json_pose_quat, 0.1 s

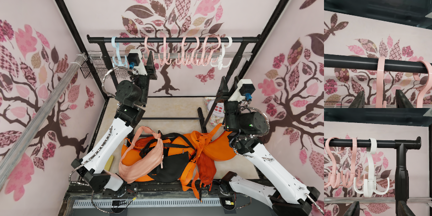R 290 -212 577, 87 -3 48, -5 -100 2, 43. L 368 118 641, 85 -13 51, -20 -98 9, 39. Camera -116 62 906, 63 -1 -78, -2 -100 0
{"right": {"position": [0.290, -0.212, 0.577], "rotation": [0.025, 0.508, -0.006, 0.861], "gripper": 0.043}, "left": {"position": [0.368, 0.118, 0.641], "rotation": [0.107, 0.495, -0.011, 0.862], "gripper": 0.039}}

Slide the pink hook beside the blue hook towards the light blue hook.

{"right": {"rotation": [0.024, 0.508, -0.005, 0.861]}, "left": {"position": [0.373, 0.117, 0.642], "rotation": [0.077, 0.496, -0.008, 0.865], "gripper": 0.040}}
